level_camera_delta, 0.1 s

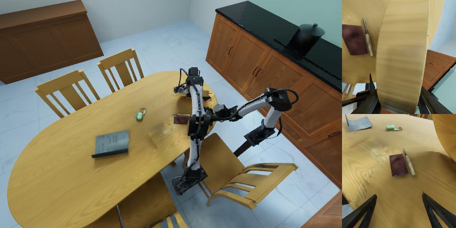R 217 934 566, -78 59 22, 27 0 96, 91. L 139 783 686, 4 89 46, 2 -46 89, 55. Camera 1007, 0 84 55, 100 0 0

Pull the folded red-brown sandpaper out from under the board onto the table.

R472515508500496501501 L496476519512495503496
